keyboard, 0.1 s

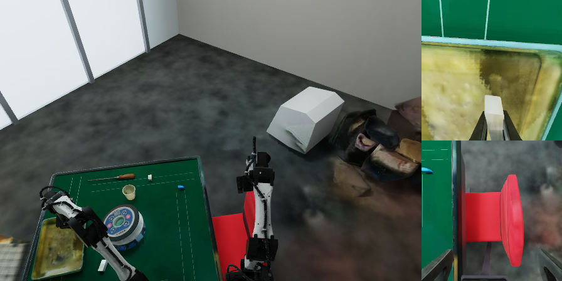R 174 1022 747, -7 88 46, 99 1 13, 94. L -668 1287 700, -9 99 7, 95 7 30, 16. Camera 1328, 0 71 71, 100 0 0

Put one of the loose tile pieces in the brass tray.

L> f2 x1
